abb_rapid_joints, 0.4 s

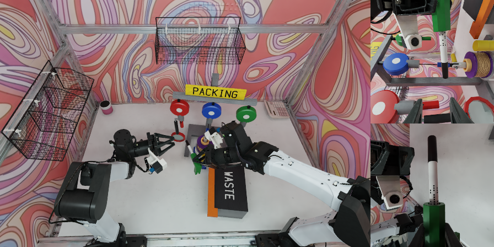R joints 41 82 60 -22 -29 52, 248 13 204, 17 78 -60, 10 -62 -78, 23. L joints -6 94 35 58 69 90, 331 110 207, 25 -97 -1, -4 0 -100, 33. Camera -114 67 872, 63 -1 -78, -2 -100 0
T_ROB_R: MoveAbsJ [40.5,81.8,60.1,-21.5,-28.5,52.3], vmax, fine, tool0;
T_ROB_R: g_MoveTo 22.7;
T_ROB_L: MoveAbsJ [-6.5,94.5,34.9,57.6,69.4,90.0], vmax, fine, tool0;
T_ROB_L: g_MoveTo 32.7;

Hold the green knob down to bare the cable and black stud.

T_ROB_R: MoveAbsJ [28.4,73.3,52.7,-29.9,-40.9,70.1], vmax, fine, tool0;
T_ROB_R: g_MoveTo 0.0;
T_ROB_L: MoveAbsJ [-18.1,97.1,33.6,66.6,47.3,58.6], vmax, fine, tool0;
T_ROB_L: g_MoveTo 33.9;
